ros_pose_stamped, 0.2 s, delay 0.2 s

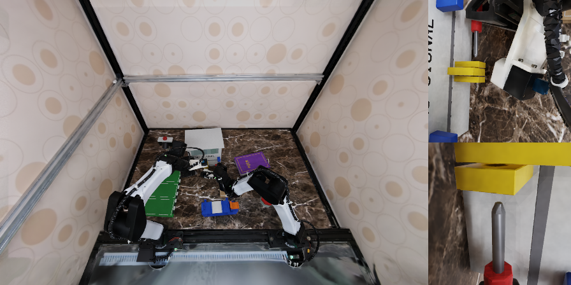R 399 21 38, 93 11 -35, 35 3 94, 15. L 311 158 143, 33 -43 -84, -94 -12 -31, 45. Camera -130 60 887, 64 -1 -76, -1 -100 0
right_pose: {position: {x: 0.3989, y: 0.0212, z: 0.0382}, orientation: {x: 0.549, y: 0.611, z: 0.431, w: 0.374}}
right_gripper: {position: 0.0146}
left_pose: {position: {x: 0.3105, y: 0.1584, z: 0.1427}, orientation: {x: 0.695, y: -0.662, z: 0.278, w: 0.041}}
left_gripper: {position: 0.0452}

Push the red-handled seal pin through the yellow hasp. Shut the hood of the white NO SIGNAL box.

right_pose: {position: {x: 0.3993, y: 0.0215, z: 0.0388}, orientation: {x: 0.548, y: 0.611, z: 0.431, w: 0.375}}
right_gripper: {position: 0.0084}
left_pose: {position: {x: 0.3179, y: 0.1533, z: 0.1502}, orientation: {x: 0.675, y: -0.683, z: 0.275, w: 0.056}}
left_gripper: {position: 0.0457}
